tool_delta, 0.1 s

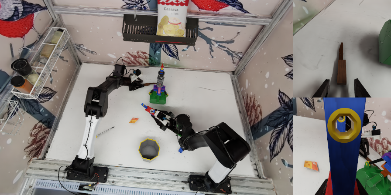R 58 817 402, -75 19 63, 55 -34 76, 32. L -21 910 674, 88 45 18, 21 -1 -98, 34. Camera 935, 1 85 53, 100 -1 0

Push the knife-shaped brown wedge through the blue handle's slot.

R500500500500500500468 L498499510502498500499
